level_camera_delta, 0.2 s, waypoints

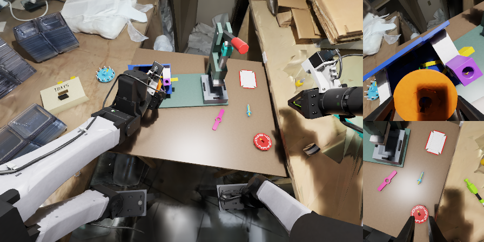R 330 373 229, -12 85 51, 97 0 23, 19. L -108 455 344, 9 51 86, 86 39 -32, 77. Camera 599, 1 91 41, 100 -1 0

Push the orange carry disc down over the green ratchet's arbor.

R500500500500500500501 L502493503504500499459
